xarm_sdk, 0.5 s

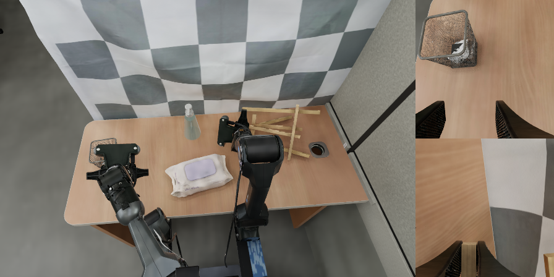R 391 -181 56, 78 -14 -61, 59 -14 79, 12. L 153 246 195, 50 28 -82, 11 -96 -26, 45. Camera -186 -31 913, 52 -1 -85, -6 -100 -3
right.set_servo_cartesian([390.5, -181.2, 55.7, 127.5, -1.5, 78.4])
right.set_gripper_position(104)
left.set_servo_cartesian([153.1, 245.7, 195.1, -162.2, -30.6, -2.6])
left.set_gripper_position(379)

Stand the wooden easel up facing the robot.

right.set_servo_cartesian([386.7, -180.2, 83.1, 128.3, -3.7, 77.8])
right.set_gripper_position(0)
left.set_servo_cartesian([144.6, 258.4, 194.4, -163.8, -31.0, 4.4])
left.set_gripper_position(375)
